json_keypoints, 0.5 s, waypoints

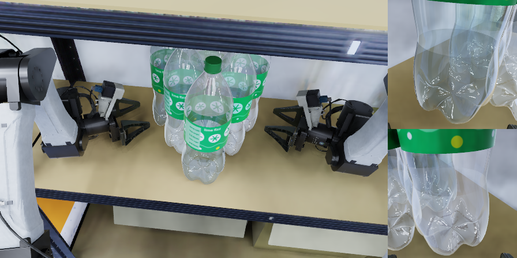R 445 -153 58, 40 92 -6, 92 -40 -2, 78. L 436 201 43, 48 -88 -7, -88 -48 5, 91. Camera -93 26 549, 70 4 -72, 9 -100 3
{"right": {"points": [397.5, -262.6, 65.6, 400.0, -133.2, 58.9, 489.9, -172.2, 56.7]}, "left": {"points": [378.6, 306.2, 51.4, 387.1, 174.4, 45.5, 484.6, 227.9, 40.3]}}

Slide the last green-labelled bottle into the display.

{"right": {"points": [397.3, -262.6, 65.8, 400.2, -133.2, 58.9, 489.7, -172.2, 56.7]}, "left": {"points": [371.2, 313.0, 62.6, 381.8, 181.2, 56.2, 479.2, 236.9, 53.7]}}
